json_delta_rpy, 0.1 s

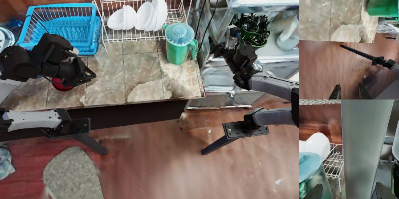R 367 -274 240, 95 32 -2, 32 -95 0, 75. L 113 250 311, 25 -54 -81, 24 -77 59, 26. Camera -242 29 930, 39 1 -92, 0 -100 -1

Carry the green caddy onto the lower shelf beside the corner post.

{"right": {"position": {"x": 1.5, "y": -2.5, "z": -1.4}, "rotation": {"roll": 0.0, "pitch": -0.1, "yaw": -0.2}, "grip": 0.73}}
